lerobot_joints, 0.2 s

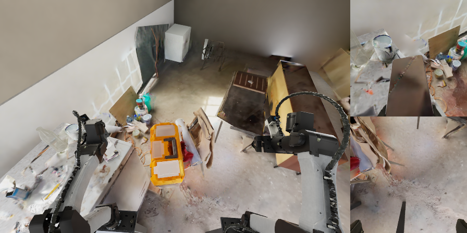R joints -13 77 98 -83 -6 -12, 278 -356 318, 48 -1 -88, 1 -100 1, 93. L joints 10 69 55 -17 -30 -17, 344 458 259, 64 62 -46, 70 -72 0, 39. Camera -59 24 865, 66 3 -75, 5 -100 1
{"right_j1.pos": -12.6, "right_j2.pos": 77.2, "right_j3.pos": 98.1, "right_j4.pos": -83.0, "right_j5.pos": -5.5, "right_j6.pos": -11.8, "right_grip.pos": 100, "left_j1.pos": 10.1, "left_j2.pos": 69.0, "left_j3.pos": 54.7, "left_j4.pos": -17.4, "left_j5.pos": -29.9, "left_j6.pos": -17.0, "left_grip.pos": 42}

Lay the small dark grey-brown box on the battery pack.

{"right_j1.pos": -12.6, "right_j2.pos": 77.2, "right_j3.pos": 98.1, "right_j4.pos": -83.0, "right_j5.pos": -5.5, "right_j6.pos": -11.8, "right_grip.pos": 100, "left_j1.pos": 3.0, "left_j2.pos": 69.0, "left_j3.pos": 51.6, "left_j4.pos": -17.3, "left_j5.pos": -41.0, "left_j6.pos": -24.4, "left_grip.pos": 0}
